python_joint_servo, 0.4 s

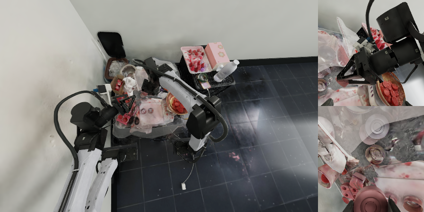R joints 28 118 100 -58 -19 49, 374 36 107, 6 42 -91, -30 -86 -41, 36. L joints 0 53 32 4 45 -28, 297 112 233, 68 -70 -21, -45 -63 64, 75. Camera 112 2 654, 28 -8 -96, -11 -99 5
right.servo_j([0.489, 2.053, 1.747, -1.007, -0.336, 0.862])
right.gripper.move(0.036)
left.servo_j([-0.002, 0.923, 0.553, 0.065, 0.777, -0.491])
left.gripper.move(0.075)

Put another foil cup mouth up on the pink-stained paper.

right.servo_j([0.385, 1.972, 1.723, -1.077, -0.687, 1.009])
right.gripper.move(0.032)
left.servo_j([-0.179, 1.202, 0.281, 0.972, 0.670, -1.074])
